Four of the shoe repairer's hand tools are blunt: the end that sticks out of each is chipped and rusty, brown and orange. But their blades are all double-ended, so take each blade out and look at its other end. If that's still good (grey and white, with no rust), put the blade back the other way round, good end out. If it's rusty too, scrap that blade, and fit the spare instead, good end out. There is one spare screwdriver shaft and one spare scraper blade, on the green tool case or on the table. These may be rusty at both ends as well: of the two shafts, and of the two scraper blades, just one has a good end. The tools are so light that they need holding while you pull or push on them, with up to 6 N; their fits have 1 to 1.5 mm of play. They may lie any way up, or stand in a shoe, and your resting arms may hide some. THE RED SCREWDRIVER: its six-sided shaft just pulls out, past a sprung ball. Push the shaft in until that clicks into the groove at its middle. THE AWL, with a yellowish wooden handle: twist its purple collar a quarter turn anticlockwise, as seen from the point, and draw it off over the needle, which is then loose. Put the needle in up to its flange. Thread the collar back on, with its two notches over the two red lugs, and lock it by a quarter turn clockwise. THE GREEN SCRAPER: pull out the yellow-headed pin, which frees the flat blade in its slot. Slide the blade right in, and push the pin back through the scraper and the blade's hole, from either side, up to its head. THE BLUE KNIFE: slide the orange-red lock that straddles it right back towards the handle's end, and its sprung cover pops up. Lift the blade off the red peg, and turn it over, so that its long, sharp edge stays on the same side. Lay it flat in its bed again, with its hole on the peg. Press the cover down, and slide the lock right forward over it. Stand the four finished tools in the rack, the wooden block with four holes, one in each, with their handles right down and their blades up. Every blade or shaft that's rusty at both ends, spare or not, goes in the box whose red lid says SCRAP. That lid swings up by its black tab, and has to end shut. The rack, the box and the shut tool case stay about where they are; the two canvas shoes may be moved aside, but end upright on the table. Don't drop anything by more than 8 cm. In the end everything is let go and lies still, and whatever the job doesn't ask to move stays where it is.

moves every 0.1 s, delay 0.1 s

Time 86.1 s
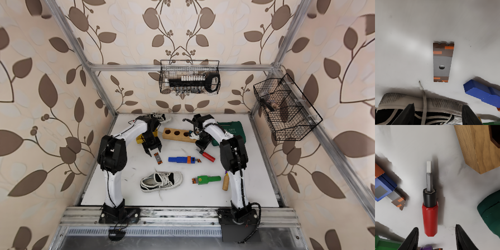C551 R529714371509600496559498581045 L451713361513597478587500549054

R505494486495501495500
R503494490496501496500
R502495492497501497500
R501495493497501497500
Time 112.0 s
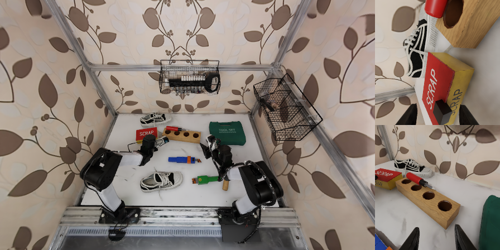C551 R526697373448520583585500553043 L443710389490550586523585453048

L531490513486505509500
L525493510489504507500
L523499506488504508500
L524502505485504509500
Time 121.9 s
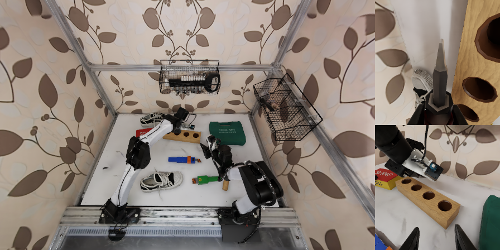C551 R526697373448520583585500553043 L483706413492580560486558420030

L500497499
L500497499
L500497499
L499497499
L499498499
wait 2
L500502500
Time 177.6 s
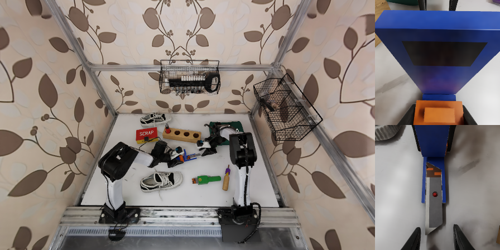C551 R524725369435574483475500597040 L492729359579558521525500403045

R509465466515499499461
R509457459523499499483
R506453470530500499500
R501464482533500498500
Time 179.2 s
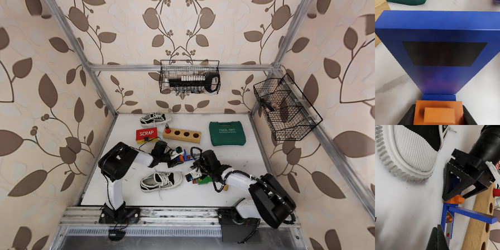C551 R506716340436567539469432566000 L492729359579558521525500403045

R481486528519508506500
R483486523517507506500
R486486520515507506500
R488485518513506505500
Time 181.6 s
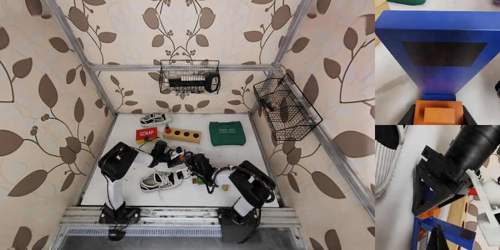C551 R496715350437551559478416549000 L492729359579558521526500403045

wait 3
R497501509
R495501517
R492502526
R491503531
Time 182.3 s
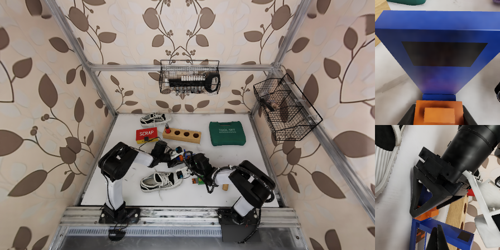C551 R495714351436550559478416549000 L492729359579558521526500403045

R494504523
R497504513
R509502512
R519501514
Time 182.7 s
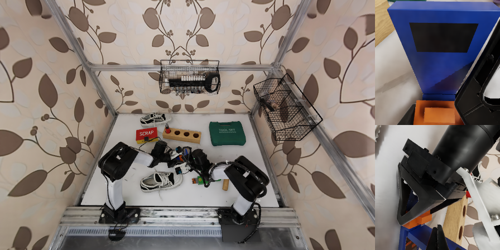C551 R493715356435551557478416550000 L492729359579558521526500403045

R527502516
R529503515
R528507510
R527510508501499498500
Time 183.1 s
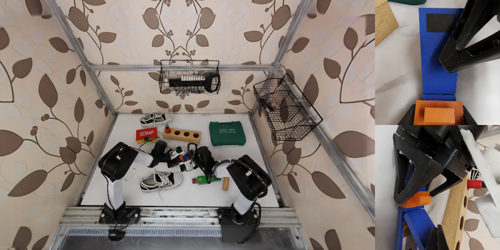C551 R500715360437551558479416550000 L492729359578558521526500403045

R524515507501498498500
R522518507502497498500
R519523507501497498500
R518528505500497498500
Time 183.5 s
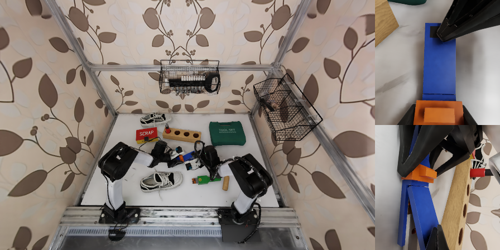C551 R509719363438551560479416550000 L492729359578558521526500403045

R511525503500497499500 L500502500
R505520501501497499500 L500503500
R501516500501497500500 L500503500
R501515500 L500503500
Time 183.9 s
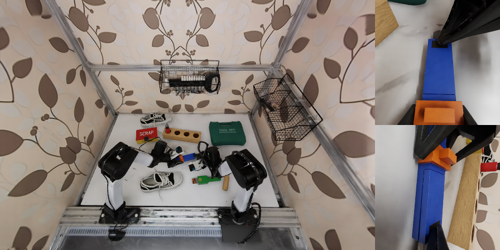C551 R513725364438551559478416550000 L492729359578558521526500403045

R502514500 L500503500
R503514498 L500503499
R504514497497499498500 L500503499
R504514496497499497500 L500503500
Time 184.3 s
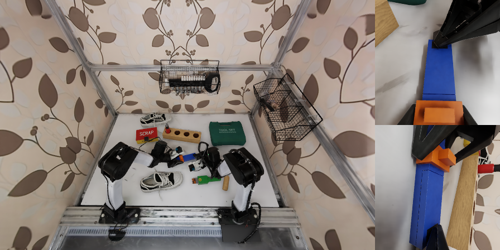C551 R512725365436548560479414547000 L492729359578558521526500403045

R504514497497499497500 L500503500
R504514497497499497500 L500503500
R504514496496500497500 L500503500
R505513496496500497500 L500503499
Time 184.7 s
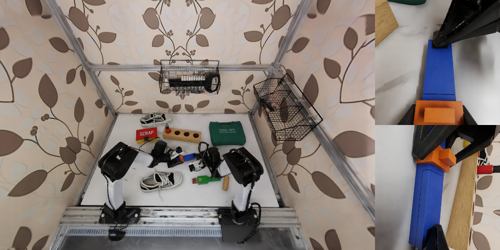C551 R512725365435547560479414546000 L492729359579558521526500403045

R504513496495501497500 L508502502
R504513496495501497500 L516502504
R504513496495502497500 L523502507
R504511496495502498500 L527501508
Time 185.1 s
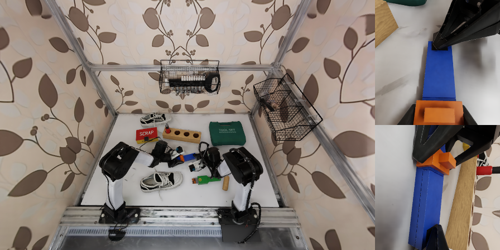C551 R512725365435547560478413545000 L494729360579558521525500403045

R504511496495501498500 L519502506
R503511496495501498500 L517502505
R503511496495501498500 L517502505
R503510496495501498500 L518502506
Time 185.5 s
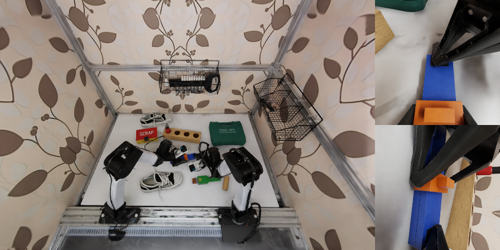C551 R512725365435547559478413545000 L500729361579558521525500403045

R503510496495501498500 L514502505
R503511496495501498500 L511502504
R503510496495501498500 L511501504
R503510496495501498500 L512502504
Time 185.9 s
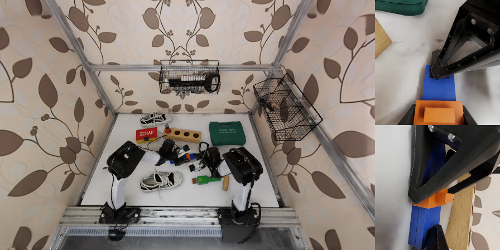C551 R512725365435547559478413545000 L503729362579558521525500403045

R503510496495501498500 L513501504
R503510496495501498500 L513501504
R503510496495501498500 L511501504
R503510496495501498500 L508501503
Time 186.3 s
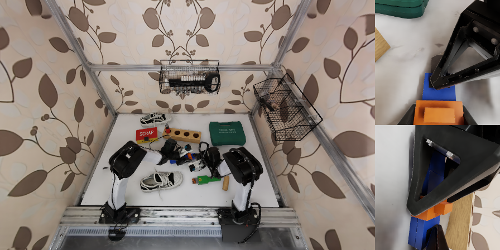C551 R512725365435547559478413545000 L506729363579558520525500403045

R503510496495501498500 L506502502
R503510496495501498500 L505502502
R503510496495501498500 L505501502
R503511496495501498500 L505501502
R503510496495501498500 L505501502
R503510496495501498500 L505501502
R503511495495501498500 L505501502
R503510495495501498500 L505501502
R503510495495501498500 L505502502
R503511495495501498500 L505501502
R503511496495501498500 L505501502
R503510496495501498500 L505501502
R509497490495501498500 L505501501
R514484485495501498500 L505501502
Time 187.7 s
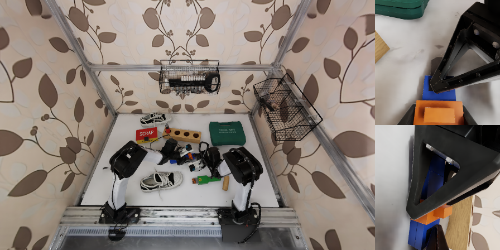C551 R512725366435547559478413545000 L507729363579558520525500403045

R514485485495501498500 L505501502
R514474484 L504501501
R510460489503499501500 L502501501
R506459493506499502500
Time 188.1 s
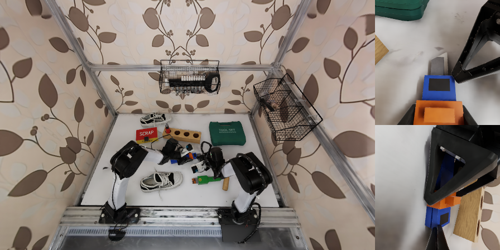C551 R518725360439557555476420555000 L508729364579558520525500403045

R500463501508498504500
R495476503507497504500
R494480505507497504500
R492476507509497505500
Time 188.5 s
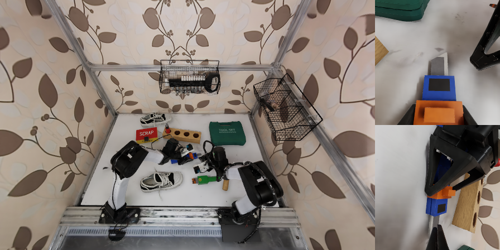C551 R521721357441559555475422557000 L508729364579558520525500403045

R491474509511497505500
R492474509511497505500
R493476509510498504500 L489494497
R495481508508499503500 L479487495
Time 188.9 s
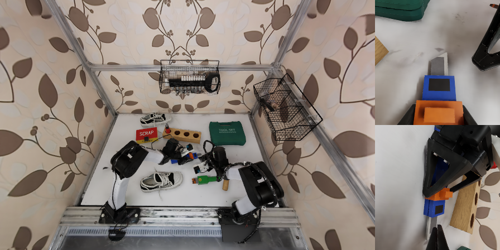C551 R520719357439556555475420554000 L508729364579558520525500403045

R496488506505499502500 L470480492
R498495504 L465473490
R499498502 L459474493
R500499502 L456476495502499497490
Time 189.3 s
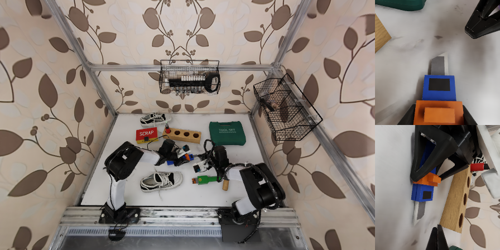C551 R519715359437552558477416550000 L500728361576561520527498404045

L456477497504499496490
L468477498505500495490
L484489501506501495490
L497501502507503494490
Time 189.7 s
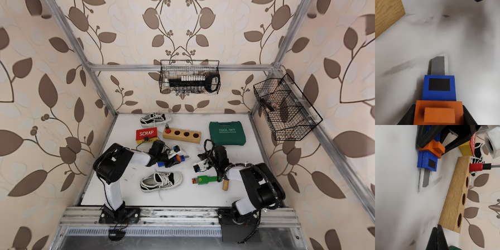C551 R519715359437551558477416549000 L487728359574563522531496405045

L501500503506503495490
R500502499 L500499503505502496490
R500502499 L498497500503501498490
R500502499 L497497499
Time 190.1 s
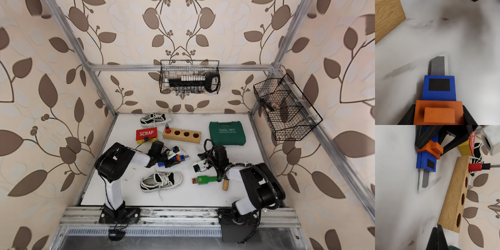C551 R519714359437551558477416549000 L487728359577559523529499404045

R501502499 L497497499
R501502499 L497497499
R501502499 L497497499
L497497500
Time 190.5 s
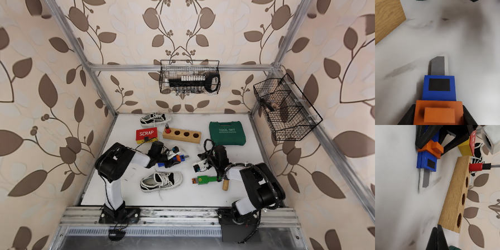C551 R519715359437551558477416549000 L487729359577559524529500404045

L497498500500500499517
L498498500500500499517
L499498500500500500515
L501495504
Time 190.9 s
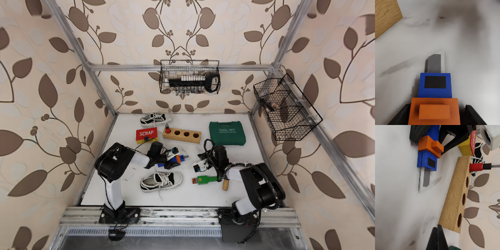C551 R519715359437552558477416549000 L487729358578558522528499404061

L500495505
L500495505
L497488503
L493481502
L491474501
L492467500503501497500
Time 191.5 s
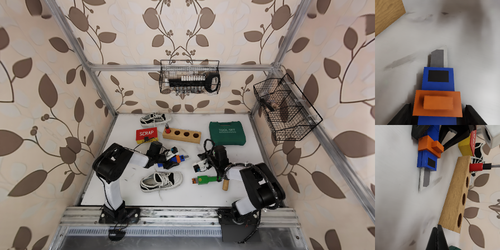C551 R519715359437552558477416549000 L485729358576561522530498405061

L499467500503503503495
L504470502502504510495
L508473504500504516500
L509475505499504519500
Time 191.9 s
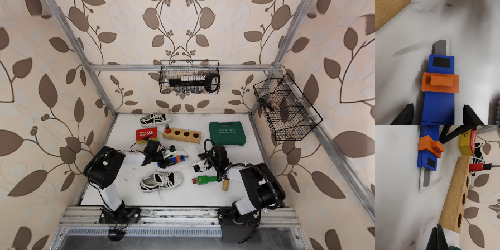C551 R519715359437552558477416549000 L479725357568570521533495406056

L507478501498504520500
L504481499496504521500
L502483499496503522500
L502486500495503523500
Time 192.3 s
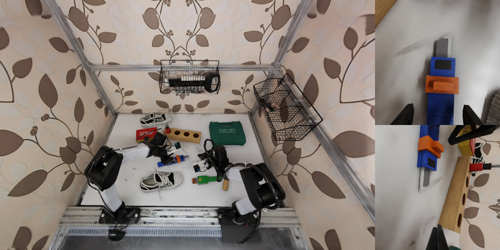C551 R519715359437552558477416549000 L480720358550585516533498405056

L501492498493502524500
L500495496492502524500
L500494495492502524500
L500493496493501523500
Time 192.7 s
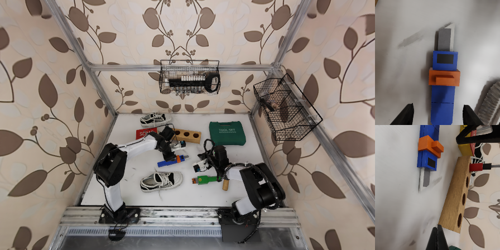C551 R519715359437552558477416549000 L479717358526596508531500405056

L500492496493501523500
L499492496492500524500
L499492495492500524500
L499492494492499524500
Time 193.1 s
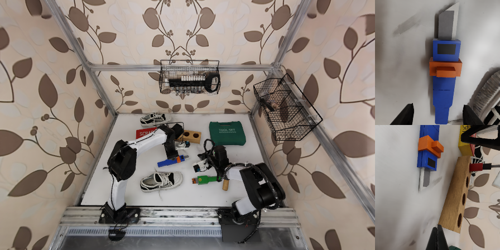C551 R519715359437552558477416549000 L478715359501600501530501405056

L499494492494499517500
L499496492496499509500
L500497493497499503500
L506497498
